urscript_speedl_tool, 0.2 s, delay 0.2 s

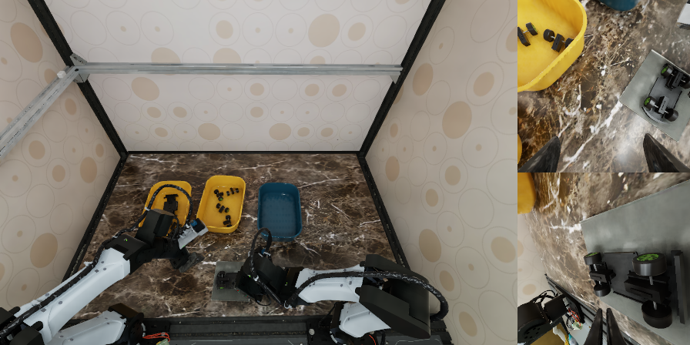R -66 819 240, -71 68 18, 65 73 -21, 5. L -190 768 331, 52 79 31, 57 -5 -82, 76. Camera 866, 1 76 65, 100 -2 0

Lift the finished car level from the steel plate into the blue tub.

speedl(in_tool([0.009, 0.001, -0.001, -0.39, -0.22, -1.19]), a=5) # right
rq_move(181) # right
speedl(in_tool([0.050, -0.251, 0.003, 0.67, -0.19, -1.04]), a=5) # left
rq_move(7) # left
